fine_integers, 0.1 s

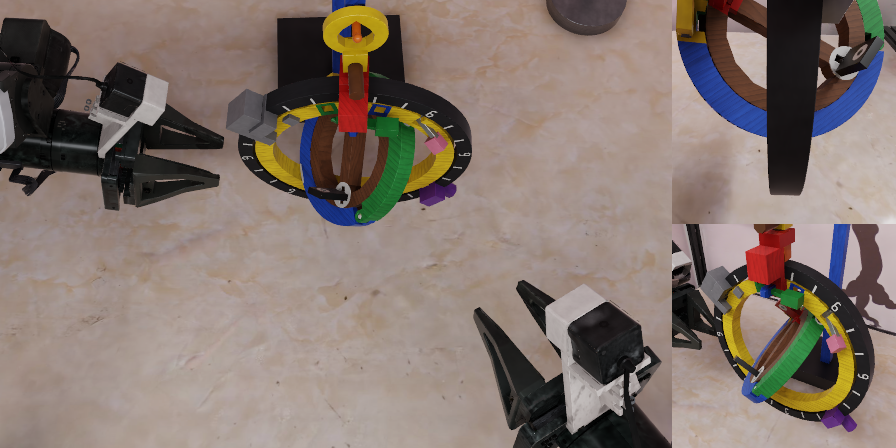R 154 -126 293, 85 51 -17, 51 -86 1, 36. L 343 121 165, -4 -98 -19, -100 4 4, 36. Camera -6 -1 845, 39 0 -92, 0 -100 0
15445,-12554,29338,-20911,-5833,-17681,3599,34292,12097,16472,13371,-13426,10547,3560

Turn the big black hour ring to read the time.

15445,-12554,29346,-20909,-5831,-17681,3584,34508,11563,16632,13367,-13543,10645,3610
